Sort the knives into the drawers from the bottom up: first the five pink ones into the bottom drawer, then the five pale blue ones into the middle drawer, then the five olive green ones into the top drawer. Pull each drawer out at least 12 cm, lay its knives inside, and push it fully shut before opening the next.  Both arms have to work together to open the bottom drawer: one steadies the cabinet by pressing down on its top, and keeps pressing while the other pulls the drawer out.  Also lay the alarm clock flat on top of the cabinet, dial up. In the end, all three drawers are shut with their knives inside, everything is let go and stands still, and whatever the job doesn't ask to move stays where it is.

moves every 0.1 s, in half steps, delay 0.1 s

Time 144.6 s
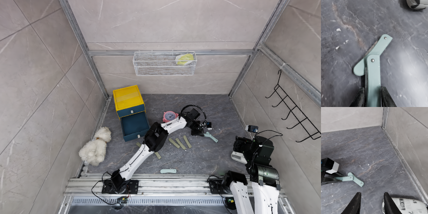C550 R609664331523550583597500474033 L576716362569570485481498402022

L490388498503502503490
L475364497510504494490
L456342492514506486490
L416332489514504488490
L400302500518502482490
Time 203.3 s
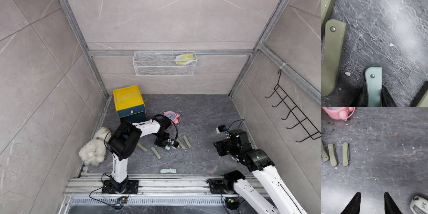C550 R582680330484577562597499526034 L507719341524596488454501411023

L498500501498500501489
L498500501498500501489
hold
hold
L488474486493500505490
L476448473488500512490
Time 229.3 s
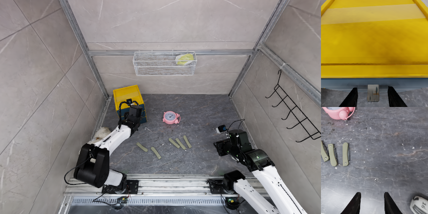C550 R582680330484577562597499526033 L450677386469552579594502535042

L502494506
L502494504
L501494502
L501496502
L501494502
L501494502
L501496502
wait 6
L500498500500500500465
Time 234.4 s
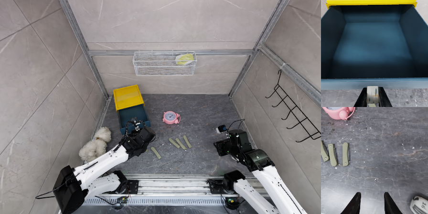C550 R582680330484577562597499526033 L462676352470552580594501534014

hold
hold
L497500499500500500535
L497500499498500501535
L500504496497500499525
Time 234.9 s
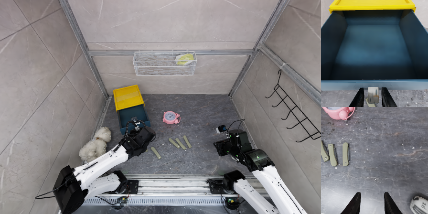C550 R582680330484577562597499526033 L462674352469549582594501535035

L508520488490504498500
L517522469488504496500
L521520452488504496500
L497522441487490495500
L465528437485474495500
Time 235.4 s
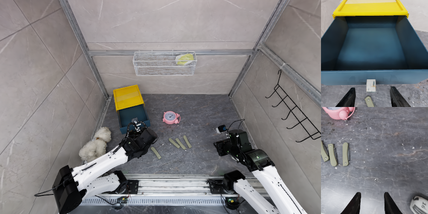C550 R582680330484577562597499526033 L464672349470547583594500534048

L489552431472474485500
L528576426460480477500
L578608427442482470500
L600630428430478466500
L601640435423470467500
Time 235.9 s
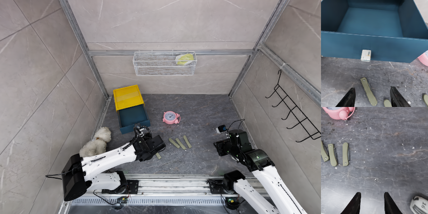C550 R582680330484577562597499526033 L475681341469562572590496543048

L593640438423466467500
L567620442432466472495
L548602448441468477495
L525576455455474484500
L508558462461478490500
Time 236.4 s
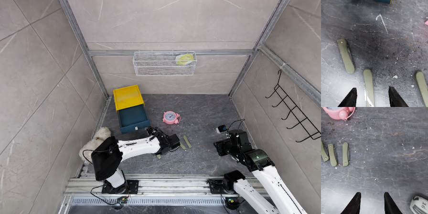C550 R582680330484577562597499526033 L490699337472583548584496555044

L497540462470484495500
L492530464473488498500
L488524466477490501500
L486524467477490503500
L484524467477490503500
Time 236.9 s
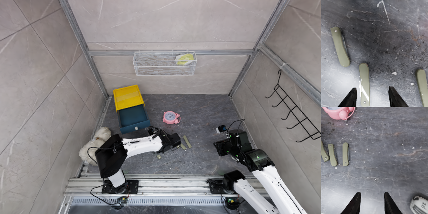C550 R582680330484577562597499526033 L492703337475587542581495558044

L484524467478492505500
L483520468481494506500
L485514474484496504500
L488508481488496503500
L491504489493498503500
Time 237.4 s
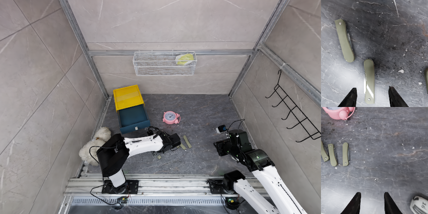C550 R582680330484577562597499526033 L491705333473590534579501562044

L493502494
hold
hold
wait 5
L512510512506502493500
L520522522509502490500
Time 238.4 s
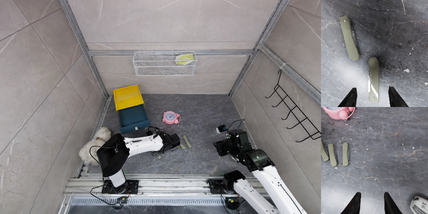C550 R582680330484577562597499526033 L490706332472590532578503562044

L510546524508502492500
L491566519504502498500
L479568513500502504500
L480556510
L489538509501502502500
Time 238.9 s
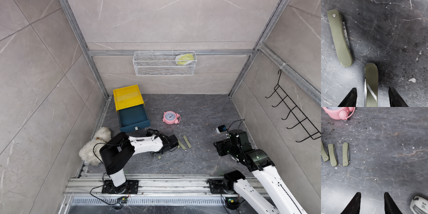C550 R582680330484577562597499526033 L489715335472590532577501563044

L490526506
L493516505
L492512501
L494510500
L493508499
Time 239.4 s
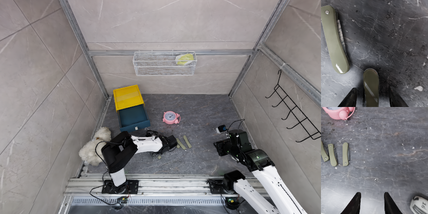C550 R582680330484577562597499526033 L489718336473591533577500564044

L493508499
L491508499
L493506499
L496502502
hold
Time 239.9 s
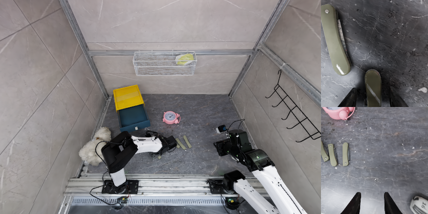C550 R582680330484577562597499526033 L488719335472591532578501563044

hold
hold
hold
hold
hold
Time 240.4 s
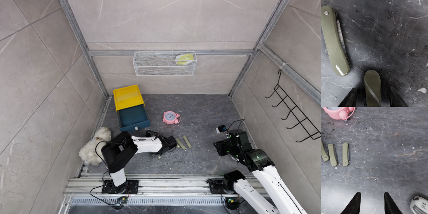C550 R582680330484577562597499526033 L488719336472590533578501562044

L497502499499500503467
L497502499499500503467
L499500498498500501483
L500500500500500500489
L500500500500500500489
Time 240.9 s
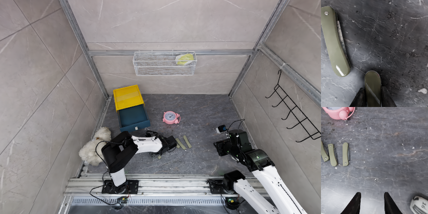C550 R582680330484577562597499526033 L488719336472590533578501562022

L499500498500500500489
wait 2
L485474489495500509490
L469450478489500515490
L458404483497494519490
L459362495509486516490
L465330489522492512490
L467318473528500515490
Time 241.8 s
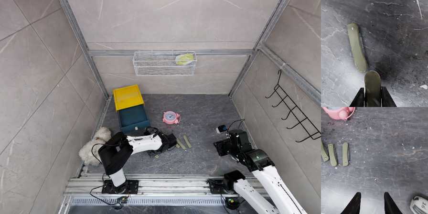C550 R582680330484577562597499526033 L483704335463587532576508565022

L476322458521518515490
L491326456514534514490
L492334480506540508490
L487340501498546505490
L479354533490546502490
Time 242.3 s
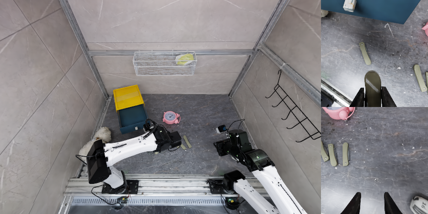C550 R582680330484577562597499526033 L486672330470583547587503550022

L471364555486546497490
L450388588483536496490
L439406610480532493490
L424438640485522495490
L420462663492520497490
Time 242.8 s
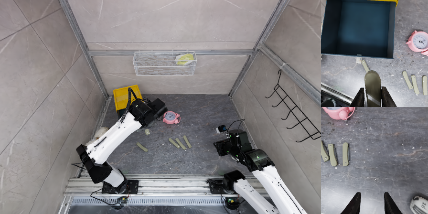C550 R582680330484577562597499526033 L472649352476587544591503542022

L428514655497518499490
L441546646504518498490
L467578609507516497490
L488594587510514494490
L509594553510512492490
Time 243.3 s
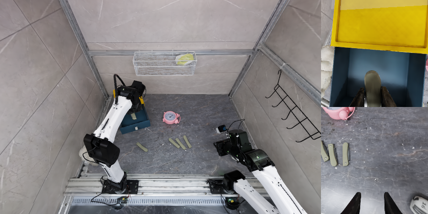C550 R582680330484577562597499526033 L454660373472589536590512542022

L517578532511510491490
L517546521511506491490
L515518515513504490490
L517488519517504489490
L517478519517504489490
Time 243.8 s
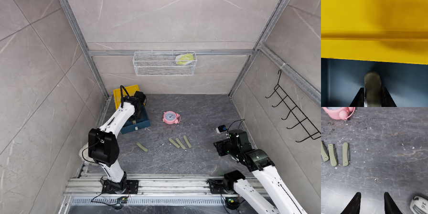C550 R582680330484577562597499526033 L453679374471591530591516538022

L516472517517502489490
L513470516517502489490
L514472514515502489490
L514472512515502489490
L511476511513502490490
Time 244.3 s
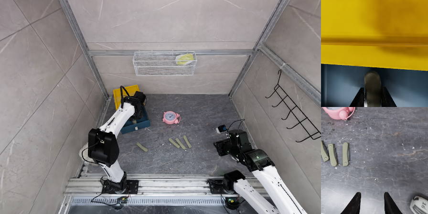C550 R582680330484577562597499526033 L454679375473590533592514538022

L508484508508502494490
L504496505
L501504502
L500504500
hold
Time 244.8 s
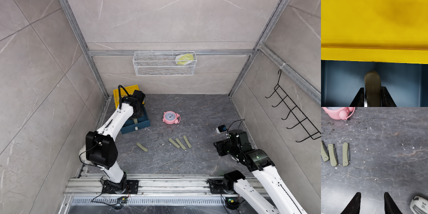C550 R582680330484577562597499526033 L455676376476589538592509537022

hold
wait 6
L500502500500500500514
L500502500500500500512
L495480483491500504509
L491460467483498505500
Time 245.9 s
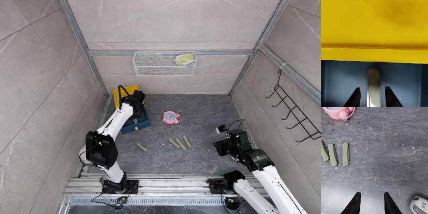C550 R582680330484577562597499526033 L455676376476590537592509537033

L484424472493488503500
L482400482505478502500
L485398454516462502500
L488400425523450503500
L511418396532444504500
